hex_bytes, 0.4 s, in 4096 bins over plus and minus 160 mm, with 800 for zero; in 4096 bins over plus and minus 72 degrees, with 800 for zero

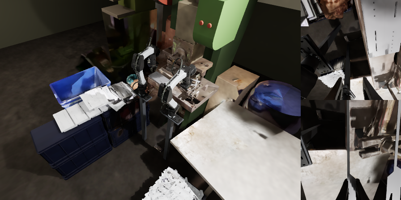R 314 933 1058, 22 96 20, 68 -30 67, 13. L 31 975 1380, 6 100 -8, 91 -2 42, 34. Camera 1170, 0 71 70, 100 0 0

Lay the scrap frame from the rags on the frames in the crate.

38565E558832619926FFF7FF8037F97F7803805A19
